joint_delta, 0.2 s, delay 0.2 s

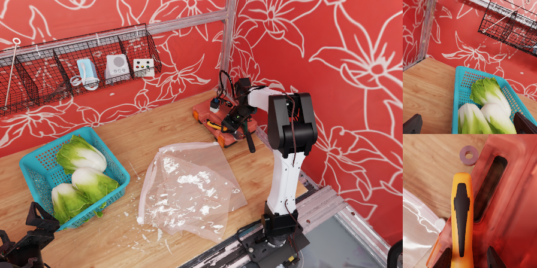R joints -19 113 83 -43 -18 -48, 422 -391 74, 37 22 -90, 52 -85 1, 38. L joints -15 37 10 25 -24 -21, 284 293 214, 99 15 -2, 15 -92 36, 94. Camera -88 2 742, 59 -32 -75, -47 -88 1

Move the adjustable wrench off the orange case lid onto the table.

R507505487510505509499
